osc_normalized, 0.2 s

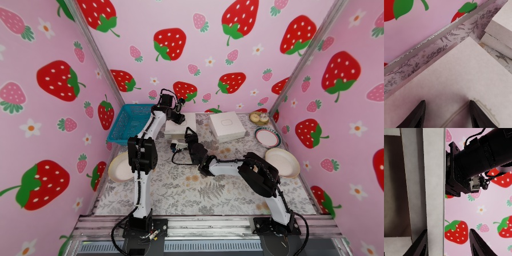R 428 105 183, 97 24 3, -4 3 100, 52. L 576 160 148, 53 -40 -75, -62 -78 -1, 56. Camera -51 89 798, 64 -1 -77, -1 -100 0

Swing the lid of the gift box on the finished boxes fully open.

[-0.010, -0.003, 0.002, 0.000, 0.002, -0.004, -0.13, -0.002, 0.000, 0.003, 0.000, 0.000, 0.000, -0.20]
